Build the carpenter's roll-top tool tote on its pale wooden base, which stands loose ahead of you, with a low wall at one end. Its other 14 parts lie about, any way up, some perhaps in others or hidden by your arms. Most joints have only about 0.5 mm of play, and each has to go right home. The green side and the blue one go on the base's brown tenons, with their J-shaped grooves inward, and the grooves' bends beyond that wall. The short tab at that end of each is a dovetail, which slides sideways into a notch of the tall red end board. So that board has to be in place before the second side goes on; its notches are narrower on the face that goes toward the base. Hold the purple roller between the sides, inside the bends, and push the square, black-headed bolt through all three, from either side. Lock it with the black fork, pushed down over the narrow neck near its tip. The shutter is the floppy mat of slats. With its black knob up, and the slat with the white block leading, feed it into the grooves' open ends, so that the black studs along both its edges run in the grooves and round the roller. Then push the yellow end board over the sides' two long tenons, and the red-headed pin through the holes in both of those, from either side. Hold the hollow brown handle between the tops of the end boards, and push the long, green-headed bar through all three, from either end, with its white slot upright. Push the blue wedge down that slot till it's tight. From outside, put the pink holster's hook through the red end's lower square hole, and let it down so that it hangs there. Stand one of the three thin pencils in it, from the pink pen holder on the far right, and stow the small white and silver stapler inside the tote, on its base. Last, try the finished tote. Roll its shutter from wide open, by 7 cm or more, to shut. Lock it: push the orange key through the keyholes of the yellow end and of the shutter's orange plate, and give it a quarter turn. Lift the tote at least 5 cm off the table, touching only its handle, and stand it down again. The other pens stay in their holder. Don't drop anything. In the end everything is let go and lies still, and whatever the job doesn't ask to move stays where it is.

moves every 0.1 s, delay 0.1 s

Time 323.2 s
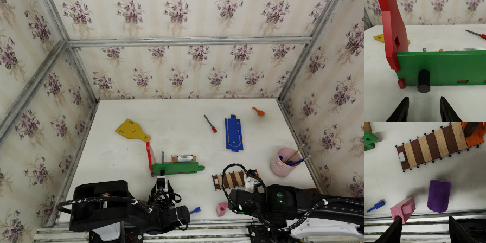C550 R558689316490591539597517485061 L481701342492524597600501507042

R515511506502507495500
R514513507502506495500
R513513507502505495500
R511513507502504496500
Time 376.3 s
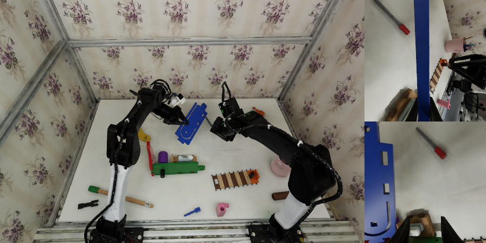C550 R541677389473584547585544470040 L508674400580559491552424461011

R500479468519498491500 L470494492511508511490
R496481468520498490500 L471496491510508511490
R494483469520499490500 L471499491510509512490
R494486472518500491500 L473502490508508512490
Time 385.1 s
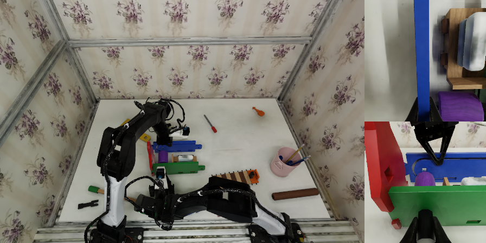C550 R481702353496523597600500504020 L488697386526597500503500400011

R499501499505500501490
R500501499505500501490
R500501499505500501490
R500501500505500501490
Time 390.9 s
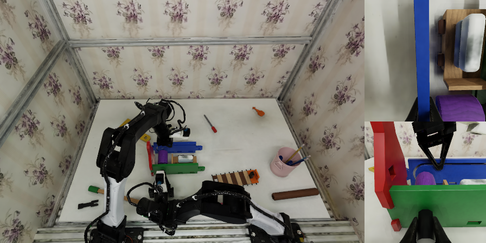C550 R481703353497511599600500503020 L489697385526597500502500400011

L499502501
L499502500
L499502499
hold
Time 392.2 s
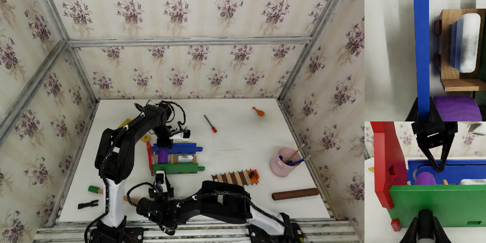C550 R481703353497511599600500503020 L489698383526597501501500400011

L501502493
L501501495
L501500498
hold
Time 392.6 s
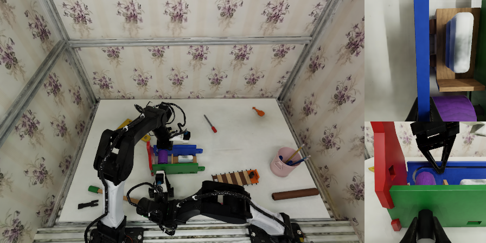C550 R481703353497511599600500503020 L489698381526597500500500400011

hold
L499502495497499501490
L498503490496499501490
L499503489496500501490
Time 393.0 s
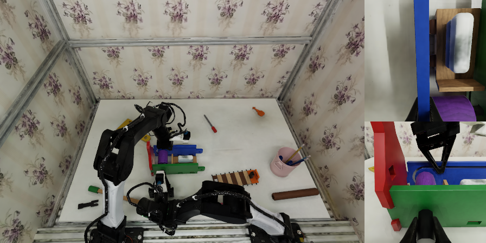C550 R481703353497511599600500503020 L489698381526597500501500400011

L499502489497500501490
L500501488
L501501487
L501502486497500501490
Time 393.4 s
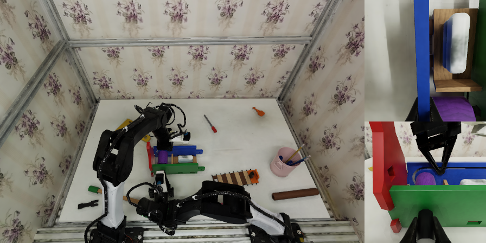C550 R481703352497511599600500503020 L489698380526597501501500400011

L501503484496500501490
L501504482496500500490
L501504479495500500490
L500505480494500501490
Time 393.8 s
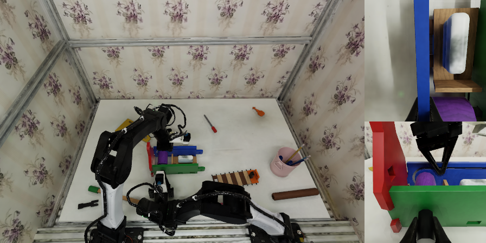C550 R481703352497511599600500503020 L489698380526596504501504400011

L499505481492500501490
L499505481491500501490
L499505482491500501490
L499504482491500501490
L499504481491500501490
L500503481491500501490
L501503482491500501490
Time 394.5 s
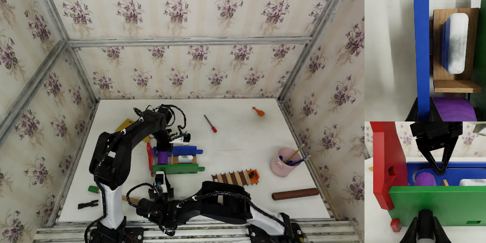C550 R481703352497511599600500503020 L489698379526597504502504400011

L500504484492500501490
L499504488494501500490
L500504488494501500490
L500504488494501500490
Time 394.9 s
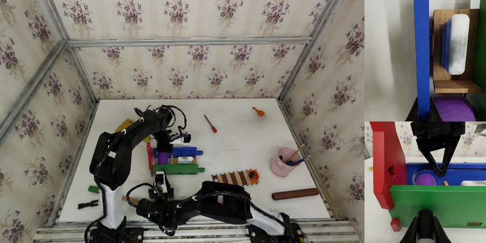C550 R481703352497511599600500503020 L489698378525597503502502400011

L500504488494501500490
L500504488494501500490
L500503488494501500490
L499504488495501500490
L499503489495501500490
L499503489495501500490
L499503490495501501490
L499503491496501501490
L499503491496501501490
L499502492496501501490
L499502492496501501490
L499502492496501501490
L499502492496501501490
L499502493497501501490
L499502493497501501490
L499502493497501501490
L499502493497501501490
L499502493497501501490
L499502493497501501490
L499502493497501501490
L499502493497501501490
L499502494497501501490
L499502496
L499501499498501500490
L499501501499500500490
L500500503500500500490
L500500503
L500500503
L500500503
L500500503
L499502496498501501490
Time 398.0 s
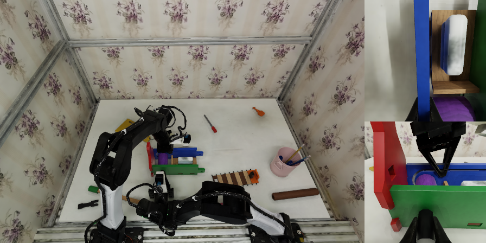C550 R481703352497511599600500503020 L489698377526597501502501400011

L499502490496501501490
L498503486495501501490
L498504483494501501490
L498504482494501501490
L498503480494501501490
L498503477494501501490
L499502478494501501490
L499502478494501501490
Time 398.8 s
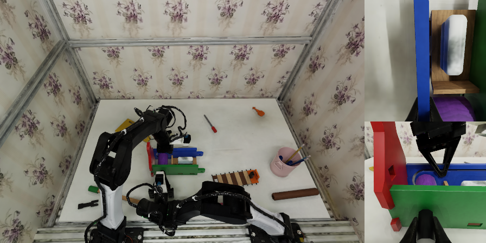C550 R481703352497511599600500503020 L489698377526597502502501400011

L500503479494501501490
L500504479494501501490
L500504479494501501490
L500505479493501501490
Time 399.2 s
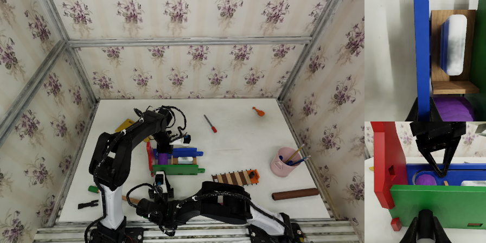C550 R481703352497511599600500503020 L489698377526597502502501400011

L499505479493501501490
L498505480493500501490
L498504480493500501490
L498504479493501501490
L498504479493501501490
L498504479493500501490
L498504479493500502490
L498504479493500501490
L498504479493501501490
L498504479493501501490
L498504479493500502490
L498504479493500501490
L498504479493500501490
L498504479493501501490
L498504479493501502490
L498504480493500502490
L498504480493500501490
L500500500500500500490
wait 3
L501500501
L501501503
L502501503
L502502503
L502502501500501500490
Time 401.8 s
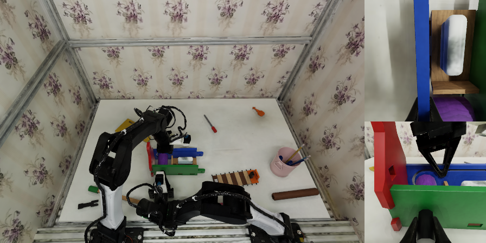C550 R481703352497511599600500503020 L489698377526597501502501400011

L502502500
L503502499
L503502498499501500490
L504502496499502499490
L505501495
L505501494
L505501493498502498490
L503502492498502499490
L501502490497502500490
L499503489497501501490
L497505488496501502490
L497505486496501502490
L497506485495501502490
L499505485496502501490
L501505485496502500490
L503504485496502500490
L504501490498501499490
L503501490
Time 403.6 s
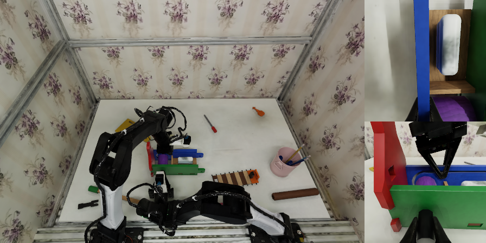C550 R481703352497511599600500503020 L489698375526597500501500400011

L503501490
L500502490498500500490
L498502489498500501490
L499503489
L499503489
L499503489497500501490
L499503489497500501490
L499503489497500501490
L499503489497500501490
L499503489
L499503489497500501490
L499503489497500501490
L499503489497500501490
L499503489497500501490
L499503489497500501490
L499503489497500501490
L499503489497500501490
L499503489497500501490
R501500502500501500490 L499504488496501501490
R502501504500502501490 L500505487496501501490
R502500505500503501490 L499504487495502501490
R503500506500503501490 L499503486495502501490
R502499506500504501490 L499503485494502501490
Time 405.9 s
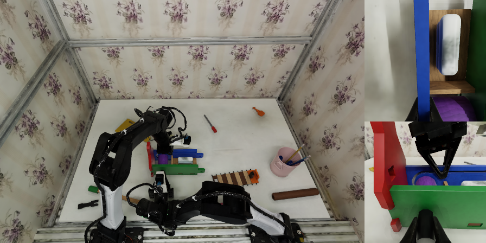C550 R481703352497511599600501503020 L489698375526597500501500400011

R503499507500504501490 L500502485494503501490
R502499507500504501490 L501502485494503501490
R502499506500504501490 L502502485494503501490
R503499506501503501490 L502503485494502501490
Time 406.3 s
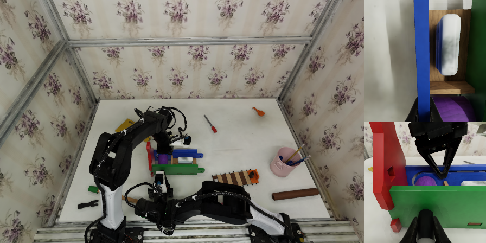C550 R480703352498512599600501502020 L489698375526597500500500400011

R503500506501503501490 L502504485494502501490
R503500506501503501490 L501504486494502501490
R503500506501503501490 L500504486494502501490
R503500506501503501490 L500503486494502501490
R503499506501503501490 L500503485494502501490
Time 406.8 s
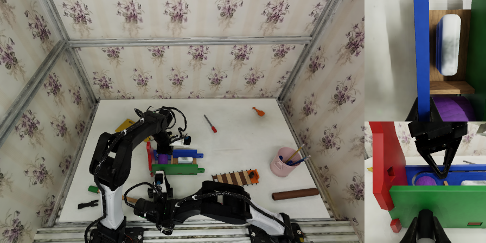C550 R480703352498512599600501501020 L489698375526597500500500400011

R503499506501503501490 L500503485494502501490
R503499506 L500503485494501501490
R504499506 L500503485494501501490
R503499506 L500503485494501501490
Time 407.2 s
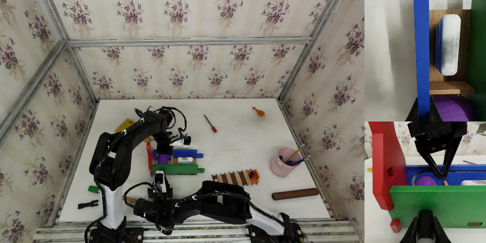C550 R480703352499512599600502501020 L489698375526597500499500400011

R503499506 L500503485494501501490
R504499506 L500503485494501501490
R503499506 L500503485494501501490
R503499506 L500503485494501501490
R503499506 L500503485494501501490
R503499506 L500503486494501501490
R503499506 L500503485494501501490
R503499506 L500503485494501501490
R504499506 L500503485494501501490
R503499506 L500503485494501501490
R503499506 L500503485494501501490
R501499502500501500490 L500502489496501501490
R499499498500499500490 L499501494497500501490
R499499498 L499500497499500500490
L499500501500500500490
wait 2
R499499499500500500531 L499500500500500500531
R500499499500500500531 L499500500500500500531
R500499498500500500521 L499500504502499500523
R498498492 L499500517508499501500
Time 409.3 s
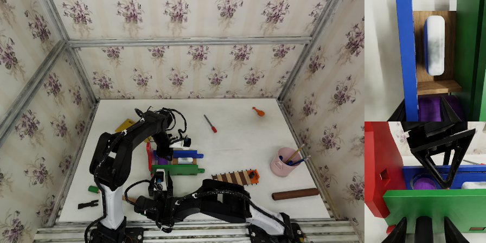C550 R481703354499513599600502500049 L490698371526596493499493400041

R498498493 L499500517508499501500
R498498493 L499500516508499501500
R498497488 L497492516507499501500
R499496483 L495484516507499501500
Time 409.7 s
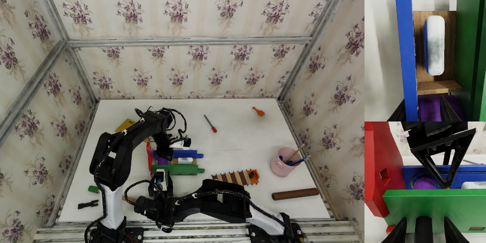C550 R481703354499514599600501500049 L490698371526596493499493400041

R499495480 L493476516507499501500
R499492479 L491470516508499500500
R501491480503501501500 L493470516508498500500
R503491487503502501500 L494475516508497500500
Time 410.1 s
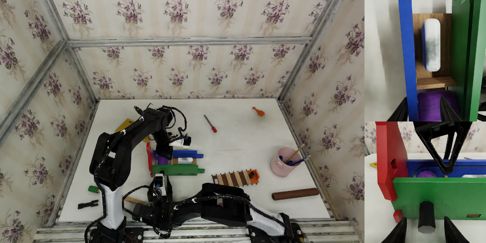C550 R480704348497515599600501502049 L489695371525596491498491400041

R504491493503502500500 L495479517509498500500
R503491498503503501500 L496483517510498500500
R502491499503502501500 L496485517510498499500
R501490499504502501500 L496485517510498499500
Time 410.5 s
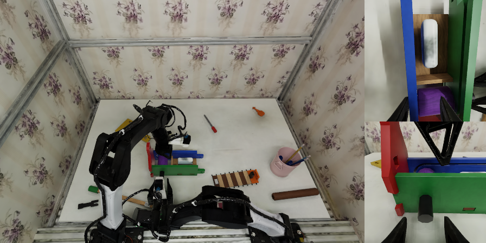C550 R480704346498516599600501502049 L489693370525596490498490400041

R502492499504502500500 L496485517510498499500
R501493499503501500500 L497487517509498500500
R500494500 L498491515508498500500
R499496500 L500496512506499500500
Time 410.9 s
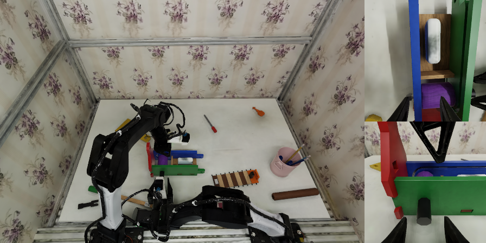C550 R481703346499513599600501501049 L488689372525597495499495400041

R499497499 L501500507
R499497499 L501501504
R499498499 L501501502
R499498499
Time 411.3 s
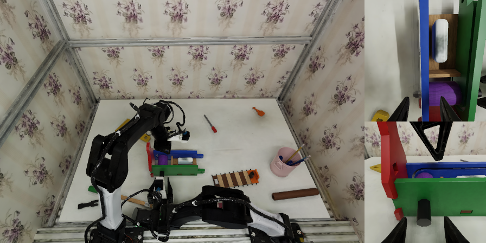C550 R481702346499512599600501500049 L488689374525597499500499400041

hold
hold
L500502499
hold
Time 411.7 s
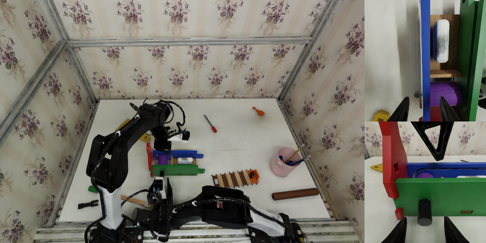C550 R480702346499512599600501501049 L488689375525597499500499400041

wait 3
L500501499
R505492501 L500493499
R510486501498499500500 L500485499
R515475502497498500500 L503480499499498500500
R516467502495497500500 L506478498498495500500
R514463502494496499500 L509480494496491501500
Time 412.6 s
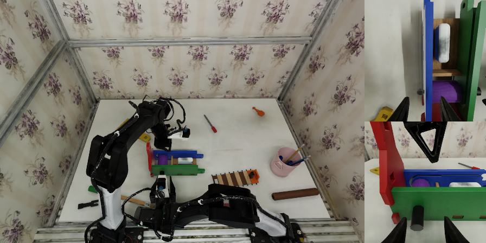C550 R485694345498513599600501502049 L488684376526597502502501400041

R512464501493494498500 L511480491494487501500
R511476502493495496500 L511485490494487502500
R513479502492494493500 L511487489494486502500
R513479503491494492500 L510488488494484503500
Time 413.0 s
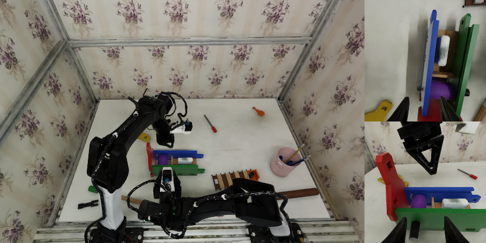C550 R488680344493516599600505506049 L491678376526596503513499401041

R515477503491493492500 L509487489494483503500
R517473503490493493500 L509486489495482503500
R519474502489492492500 L507486489495482503500
R519477502489491491500 L506487488495482503500
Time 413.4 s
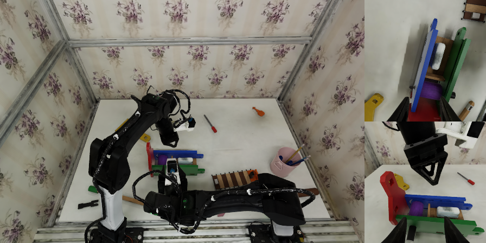C550 R493666345487523596599504512049 L494673373524597503531495405041

R523482501488490490500 L505487488495482502500
R527485501487489489500 L504487488496481502500
R528489500486488489500 L503487488496482502500
R532496499486487489500 L502484488497482502500
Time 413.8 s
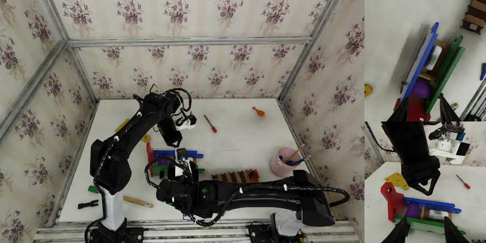C550 R501655345481531593598503519049 L495671371522597502546491412041

R536505498485486489500 L501482487498481502500
R537512498485486488500 L500483487498482502500
R536518497485487490500 L498484486498482502500
R535523496486487491500 L498485487498482502500
